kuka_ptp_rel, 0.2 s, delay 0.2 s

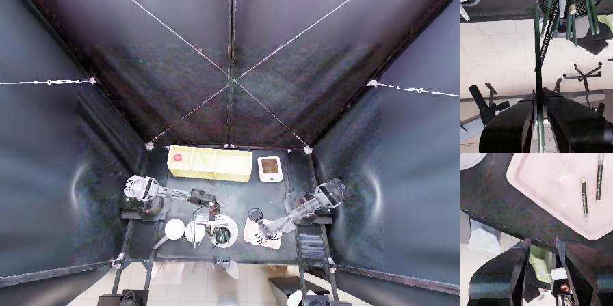R joints 29 -6 22 2 68 92, -182 -176 160, -8 6 -99, 46 -88 -9, 22. L joints -6 8 1 -37 77 -90, -182 72 226, -60 0 -80, 0 -100 0, 4. Camera -216 3 1248, 44 -1 -90, 2 -100 2

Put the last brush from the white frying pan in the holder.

R: PTP_REL {A1 7.02, A2 -0.35, A3 4.17, A4 -5.56, A5 -1.06, A6 8.11}
R: GRIP(22.6)
L: PTP_REL {A1 1.05, A2 3.53, A3 -0.56, A4 -3.08, A5 -0.63, A6 3.43}
L: GRIP(0.0)
